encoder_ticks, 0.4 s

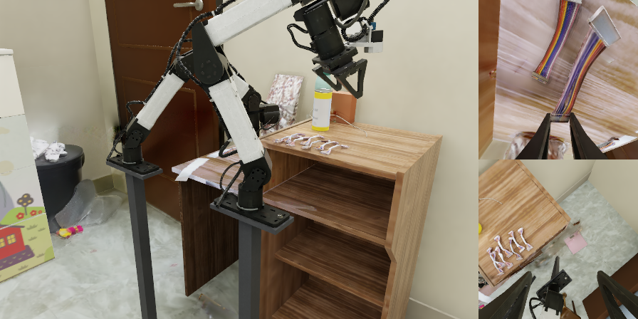R joints -57 66 93 -90 -8 -15, 135 -416 394, 37 -31 -88, -64 -77 0, 94. L joints -35 129 89 -48 -2 118, 350 11 52, 6 0 -100, -45 89 -2, 27. Camera -644 -741 523, 73 59 -35, 63 -77 0
1395,2795,3108,1027,1954,1872,94,1650,3513,3063,1506,2025,3392,27

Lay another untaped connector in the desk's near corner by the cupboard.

1395,2795,3108,1027,1954,1872,94,1642,3544,3041,1548,2009,3399,23
